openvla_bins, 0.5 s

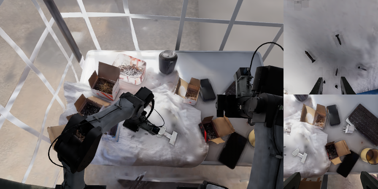R 298 37 654, 4 2 100, 100 3 -4, 92. L -26 141 917, 4 45 89, -48 79 -38, 29. Camera 903, -2 -47 -88

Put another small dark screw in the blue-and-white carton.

128 128 128 128 128 128 255 128 128 129 127 127 128 82
